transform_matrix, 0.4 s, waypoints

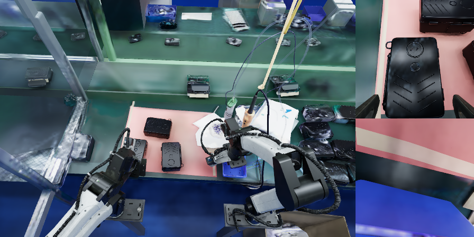R 211 -196 16, 6 -6 -100, 96 27 4, 13. L 180 216 64, 70 -7 -71, -10 -100 0, 94. Camera -164 23 891, 56 2 -83, 5 -100 1
right matrix: -0.266 0.962 0.058 0.211 0.961 0.269 -0.064 -0.196 -0.077 0.039 -0.996 0.016; gripper: 0.013
left matrix: 0.704 -0.097 0.703 0.180 -0.070 -0.995 -0.067 0.216 0.707 -0.002 -0.708 0.064; gripper: 0.094

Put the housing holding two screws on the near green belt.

right matrix: -0.275 0.960 0.058 0.210 0.958 0.278 -0.063 -0.196 -0.077 0.039 -0.996 0.013; gripper: 0.012
left matrix: 0.696 -0.080 0.713 0.186 -0.060 -0.997 -0.054 0.217 0.715 -0.006 -0.699 0.067
